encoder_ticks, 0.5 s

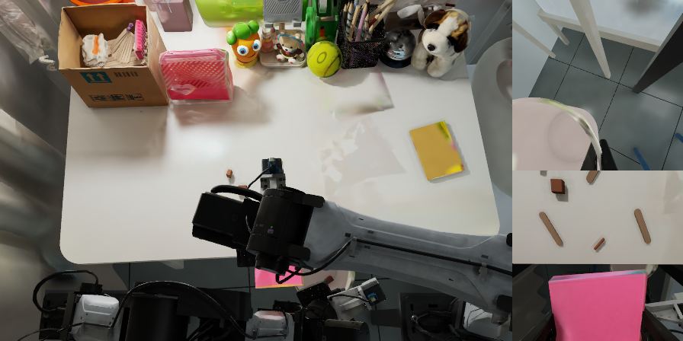R joints 74 100 83 -70 6 70, 108 4 123, 11 2 -99, 6 -100 -2, 70. L joints -95 127 56 10 -27 -22, 43 -117 -82, 42 -46 -78, -87 -46 -20, 4. Camera -2 -1 851, 30 5 -95, 1 -100 -5
2887,3190,2992,1256,2111,2843,70,970,3498,2684,2160,1742,1796,4

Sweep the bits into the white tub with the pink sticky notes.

2889,3214,3018,1230,2114,2852,64,970,3498,2684,2160,1742,1796,0
